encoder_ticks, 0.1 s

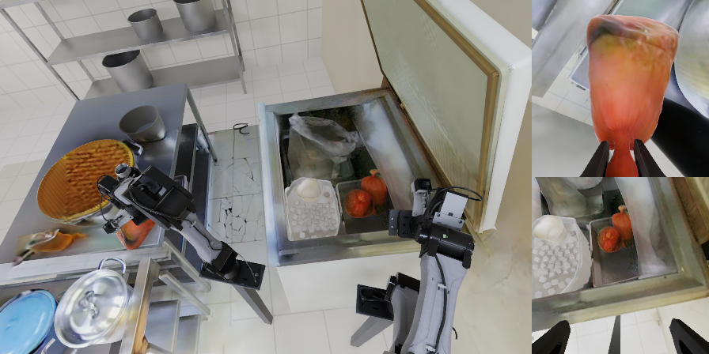R joints -13 36 44 -60 -12 -15, 193 -253 529, 63 8 -77, 12 -99 0, 92. L joints 73 99 65 -31 1 -75, 111 634 419, 12 39 -91, 50 77 39, 24. Camera -220 -49 1243, 55 25 -80, 24 -96 -14
1901,2452,2545,1370,1914,1876,92,2883,3176,2786,1696,2064,1190,24

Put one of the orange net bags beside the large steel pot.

1901,2452,2545,1370,1914,1876,92,2883,3188,2768,1660,2070,1186,50
